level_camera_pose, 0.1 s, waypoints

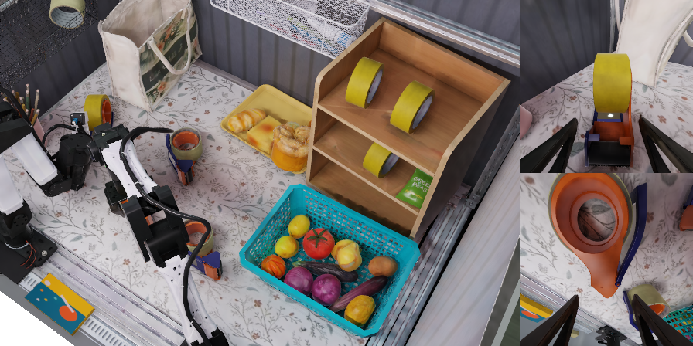R -305 1160 737, 6 100 -2, 92 -4 40, 71. L -469 1193 996, 1 29 96, 100 -2 0, 80. Camera 1248, 0 81 59, 100 1 0
R424790434506600498592496540071 L383798499501529596600498500080

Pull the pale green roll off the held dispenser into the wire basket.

R424794437505600499592496539072 L383799499503530595600500497080
